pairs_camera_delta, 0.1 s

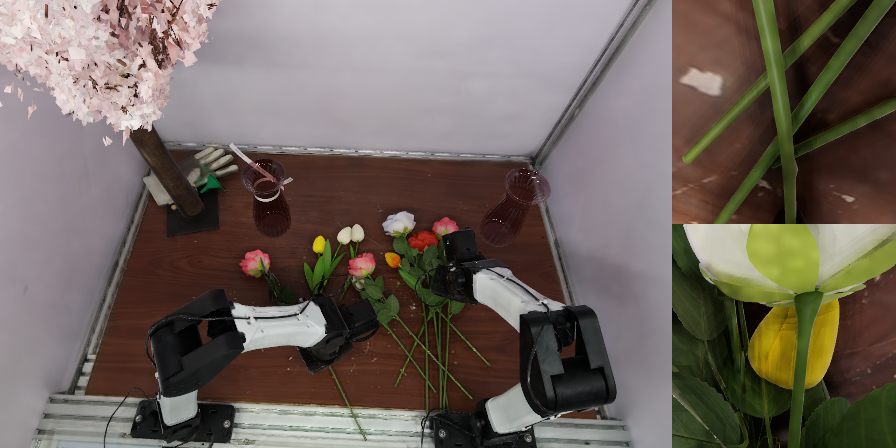R 276 153 998, 9 23 97, 95 27 -15, 7. L -26 297 929, -4 51 86, 87 -41 28, 0. Camera 959, 1 -53 -85

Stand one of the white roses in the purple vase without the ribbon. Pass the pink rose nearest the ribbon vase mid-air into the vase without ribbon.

R: position x=+2 y=+2 z=+0 rotation rx=-0.3 ry=+0.3 rz=-0.1 grip=-7 | L: rotation rx=-0.1 ry=+0.0 rz=-0.1
